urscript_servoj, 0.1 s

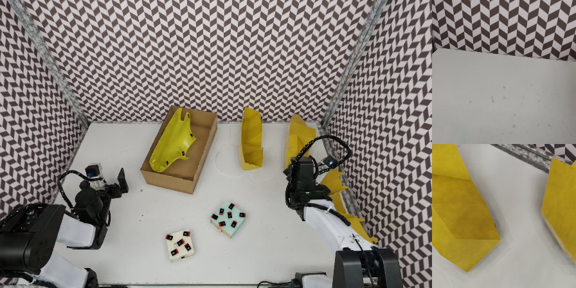R joints 2 72 37 -6 29 43, 346 -370 147, 69 -46 -57, -68 -67 -29, 95. L joints -1 91 12 72 -8 -3, 367 324 130, 98 13 -13, 13 -99 4, 95. Camera -117 -60 870, 64 1 -77, 0 -100 0
servoj([0.0391, 1.2501, 0.6534, -0.0985, 0.5010, 0.7479]) # right
rq_move(0) # right
servoj([-0.0138, 1.5828, 0.2035, 1.2633, -0.1370, -0.0479]) # left
rq_move(0) # left

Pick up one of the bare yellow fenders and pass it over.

servoj([0.0012, 1.3058, 0.8334, -0.4944, 0.4969, 0.9723]) # right
